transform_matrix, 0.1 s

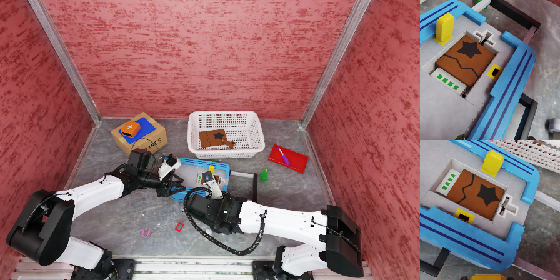R 211 -76 159, 74 0 -68, 24 -94 26, 23. L 268 57 135, 13 -87 -48, -89 -31 33, 39. Camera -135 -45 882, 64 -1 -77, 1 -100 1
right matrix: 0.633 0.240 0.736 0.211 0.350 -0.937 0.004 -0.076 0.691 0.255 -0.677 0.159; gripper: 0.023
left matrix: 0.435 -0.891 0.129 0.268 -0.389 -0.315 -0.866 0.057 0.812 0.326 -0.483 0.135; gripper: 0.039

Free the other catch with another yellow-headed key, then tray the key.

right matrix: 0.501 0.051 0.864 0.240 0.150 -0.988 -0.029 -0.063 0.852 0.144 -0.503 0.177; gripper: 0.012
left matrix: 0.430 -0.895 0.120 0.267 -0.390 -0.304 -0.869 0.056 0.814 0.327 -0.479 0.137
